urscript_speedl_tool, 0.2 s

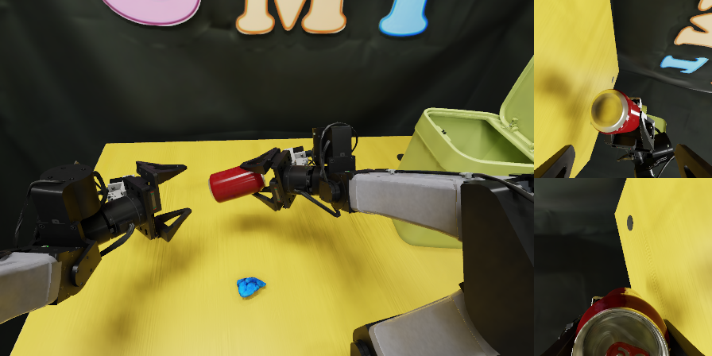R -1 391 429, -85 37 38, 33 93 -17, 65. L -133 381 371, 65 18 73, -5 -96 28, 91. Camera 568, 6 67 74, 100 -8 0

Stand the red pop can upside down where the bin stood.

speedl(in_tool([-0.009, 0.029, 0.055, 0.31, -0.02, 0.42]), a=5) # right
rq_move(83) # right
speedl(in_tool([0.000, 0.000, 0.000, 0.00, 0.00, 0.00]), a=5) # left
rq_move(0) # left
